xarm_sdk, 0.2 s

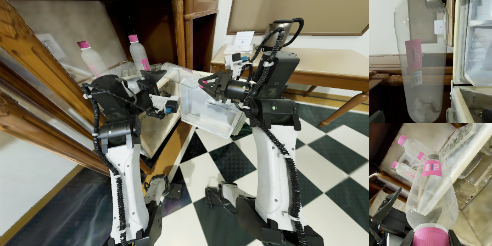R 251 -17 540, 44 90 -3, 51 -28 -81, 29. L 256 117 532, 86 -51 3, 4 0 -100, 94. Camera -91 -4 722, 65 12 -75, 12 -99 -6
right.set_servo_cartesian([251.4, -16.5, 540.4, -92.3, -35.4, -24.6])
right.set_gripper_position(265)
left.set_servo_cartesian([255.6, 117.1, 531.7, -88.0, 1.4, -121.0])
left.set_gripper_position(847)

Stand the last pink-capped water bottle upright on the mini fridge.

right.set_servo_cartesian([278.3, -17.5, 515.6, -95.5, -28.7, -23.4])
right.set_gripper_position(0)
left.set_servo_cartesian([262.7, 119.0, 516.2, -90.6, -1.9, -121.4])
left.set_gripper_position(848)
